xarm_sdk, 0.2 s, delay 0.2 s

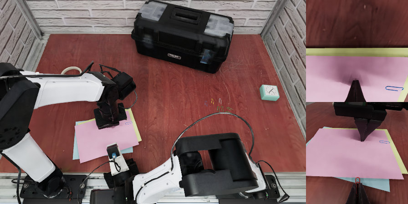R 92 111 19, 83 30 -47, 35 -94 2, 7. L 215 142 20, 2 7 -100, 31 -95 -6, 0. Camera -118 -6 707, 53 0 -85, 0 -100 0
right.set_servo_cartesian([91.6, 110.6, 18.9, 177.9, -62.1, 22.5])
right.set_gripper_position(59)
left.set_servo_cartesian([214.8, 142.1, 19.5, -176.6, -2.3, 18.1])
left.set_gripper_position(0)

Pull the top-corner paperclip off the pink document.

right.set_servo_cartesian([82.4, 99.6, 49.8, 179.7, -61.5, 17.9])
right.set_gripper_position(0)
left.set_servo_cartesian([211.0, 144.9, 23.1, -175.7, -1.8, 17.7])
